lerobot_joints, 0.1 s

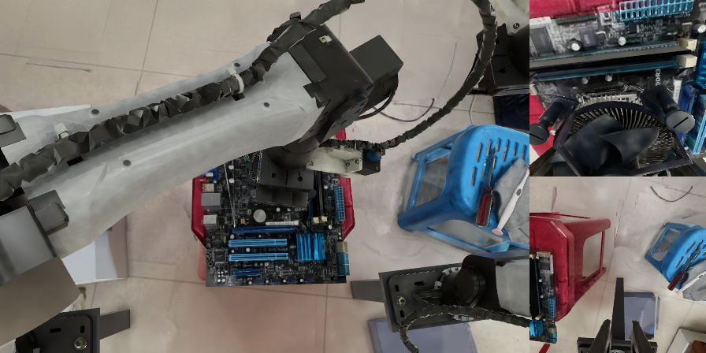R joints -1 79 72 -75 -1 -2, 253 -314 626, 14 1 -99, 1 -100 0, 18. L joints -62 127 109 -73 -1 40, 200 -66 525, 0 3 -100, -98 21 0, 87. Camera 51 5 1025, 27 -9 -96, -12 -99 6
{"right_j1.pos": -1.4, "right_j2.pos": 78.6, "right_j3.pos": 71.7, "right_j4.pos": -74.8, "right_j5.pos": -0.6, "right_j6.pos": -1.8, "right_grip.pos": 20, "left_j1.pos": -62.3, "left_j2.pos": 127.2, "left_j3.pos": 109.0, "left_j4.pos": -73.0, "left_j5.pos": -0.9, "left_j6.pos": 40.0, "left_grip.pos": 94}

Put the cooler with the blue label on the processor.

{"right_j1.pos": -1.3, "right_j2.pos": 77.7, "right_j3.pos": 72.6, "right_j4.pos": -75.5, "right_j5.pos": -0.2, "right_j6.pos": -1.6, "right_grip.pos": 18, "left_j1.pos": -62.1, "left_j2.pos": 126.2, "left_j3.pos": 107.9, "left_j4.pos": -72.5, "left_j5.pos": -0.1, "left_j6.pos": 41.0, "left_grip.pos": 50}
